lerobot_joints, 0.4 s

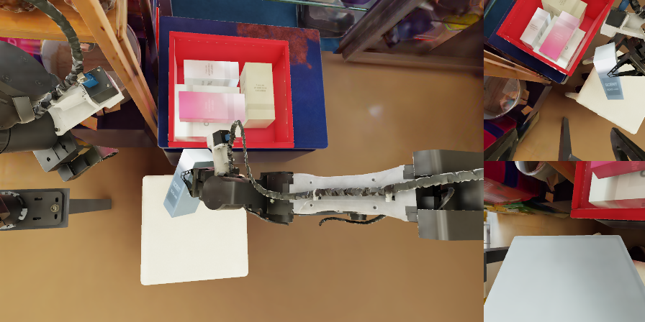R joints 87 95 33 11 15 80, 65 -11 629, 30 59 -75, 12 -80 -59, 65. L joints -60 60 60 -60 0 0, 128 151 812, 25 -42 -87, -87 -50 0, 93. Camera 10 -2 1257, 14 -18 -97, -3 -98 18
{"right_j1.pos": 86.9, "right_j2.pos": 95.2, "right_j3.pos": 33.4, "right_j4.pos": 11.1, "right_j5.pos": 15.5, "right_j6.pos": 80.2, "right_grip.pos": 69, "left_j1.pos": -59.8, "left_j2.pos": 60.3, "left_j3.pos": 59.6, "left_j4.pos": -59.8, "left_j5.pos": 0.1, "left_j6.pos": 0.4, "left_grip.pos": 100}

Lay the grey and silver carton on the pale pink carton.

{"right_j1.pos": 62.0, "right_j2.pos": 95.1, "right_j3.pos": 42.4, "right_j4.pos": -3.9, "right_j5.pos": -3.4, "right_j6.pos": 92.6, "right_grip.pos": 66, "left_j1.pos": -59.8, "left_j2.pos": 60.3, "left_j3.pos": 59.6, "left_j4.pos": -59.8, "left_j5.pos": 0.1, "left_j6.pos": 0.4, "left_grip.pos": 100}
